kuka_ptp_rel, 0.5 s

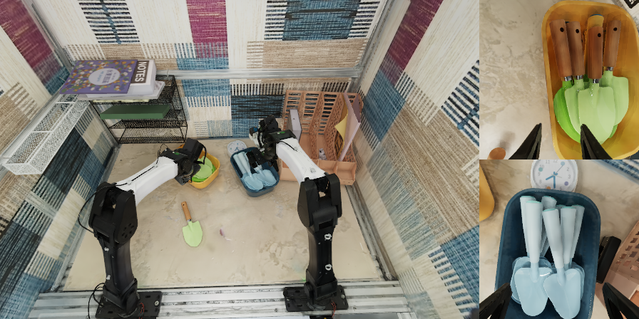R joints 15 118 108 -51 -6 -11, 492 -155 143, 42 21 -88, 46 -89 1, 91. L joints -26 115 94 -45 -23 -68, 453 155 106, 49 19 -85, 67 -71 22, 40. Camera -120 -60 882, 64 -1 -77, -3 -100 -1

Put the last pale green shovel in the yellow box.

R: PTP_REL {A1 0.04, A2 -2.89, A3 -2.57, A4 0.06, A5 -0.24, A6 1.07}
R: GRIP(92.1)
L: PTP_REL {A1 -12.74, A2 -17.99, A3 -20.93, A4 -6.37, A5 -0.70, A6 3.79}
L: GRIP(44.3)
